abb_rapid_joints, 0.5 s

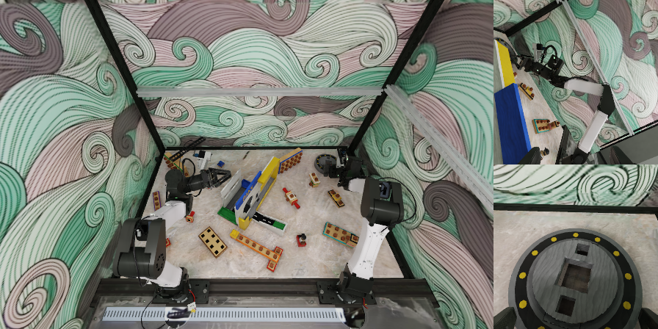R joints -14 125 74 19 -13 -9, 568 -401 56, 86 3 -51, 4 -100 1, 95. L joints -2 87 42 62 73 -78, 336 132 285, 25 -96 8, -47 -5 88, 53. Camera -116 52 876, 65 1 -76, 0 -100 -1
T_ROB_R: MoveAbsJ [-13.8,124.8,74.1,19.2,-13.1,-8.7], vmax, fine, tool0;
T_ROB_R: g_MoveTo 95.4;
T_ROB_L: MoveAbsJ [-2.0,87.2,42.2,61.9,73.1,-78.2], vmax, fine, tool0;
T_ROB_L: g_MoveTo 52.9;

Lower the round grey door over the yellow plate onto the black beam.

T_ROB_R: MoveAbsJ [-13.3,127.4,77.4,19.0,-13.3,-8.0], vmax, fine, tool0;
T_ROB_R: g_MoveTo 96.0;
T_ROB_L: g_MoveTo 53.5;
